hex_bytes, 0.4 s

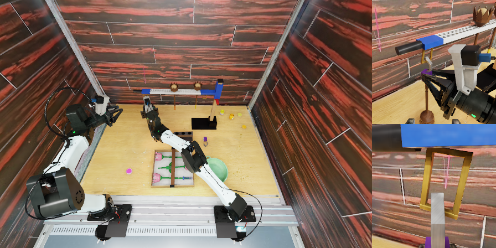R -229 641 682, -33 -15 93, 94 0 34, 18. L -333 547 532, 61 14 78, 79 0 -61, 29. Camera 859, 2 78 63, 100 -2 0

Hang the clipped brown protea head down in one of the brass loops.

7FF7F87F4800800800FFF800800800800800800ABD
